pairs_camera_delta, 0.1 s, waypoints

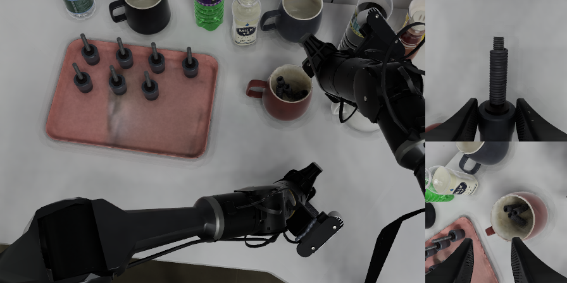R 165 -114 826, -19 -23 95, 68 67 30, 30. L 142 91 911, 34 0 94, -66 71 24, 32. Camera 950, 0 -34 -94

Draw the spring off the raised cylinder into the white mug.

R: position x=-47 y=+23 z=-16 rotation rx=-7.4 ry=-13.2 rz=+6.6 grip=-1 | L: position x=-82 y=-76 z=-18 rotation rx=-2.8 ry=+18.4 rz=-20.0 grip=-13
